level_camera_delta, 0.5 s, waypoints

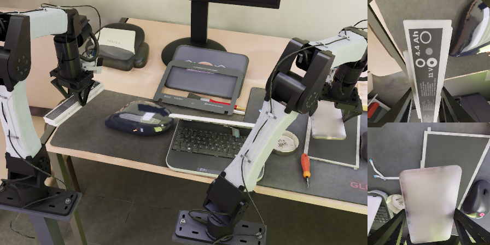R 394 771 865, -7 99 9, 98 9 -16, 87. L -301 757 917, -2 100 -5, 86 -1 -52, 51. Camera 862, 0 68 73, 100 0 0

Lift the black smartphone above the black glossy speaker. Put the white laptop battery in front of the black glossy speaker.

R432449528512487508487 L517477488504526498487
